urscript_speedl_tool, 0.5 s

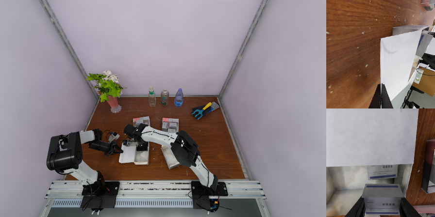R -133 821 354, -7 99 13, -3 -14 99, 48. L -278 841 326, 77 64 -1, 64 -77 1, 1. Camera 889, 0 77 64, 100 0 0

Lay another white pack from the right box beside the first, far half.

speedl(in_tool([-0.005, -0.007, 0.055, 0.03, -0.09, 0.00]), a=5) # right
rq_move(131) # right
speedl(in_tool([0.000, 0.000, 0.000, 0.00, 0.00, 0.00]), a=5) # left
rq_move(255) # left
